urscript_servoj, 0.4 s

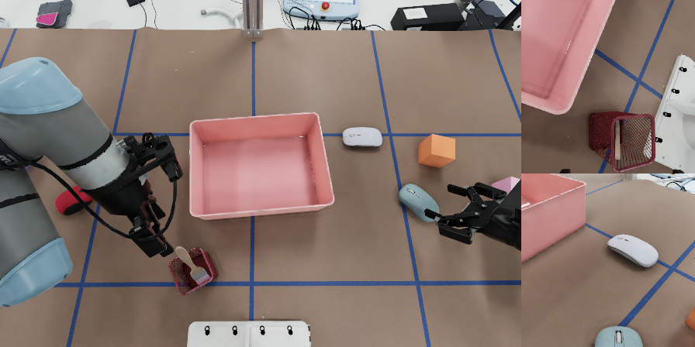R joints 23 -105 92 3 79 34, 385 -443 73, 56 48 -68, 66 -76 1, 88. L joints -35 -116 -111 -90 -141 -5, 296 154 176, -40 -24 -89, -79 -41 46, 88. Camera 228 -18 684, 34 -1 -94, -1 -100 1
servoj([0.4078, -1.8377, 1.6104, 0.0605, 1.3728, 0.5894]) # right
rq_move(0) # right
servoj([-0.6133, -2.0165, -1.9286, -1.5625, -2.4606, -0.0917]) # left
rq_move(0) # left

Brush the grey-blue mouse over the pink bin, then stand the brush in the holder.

halt
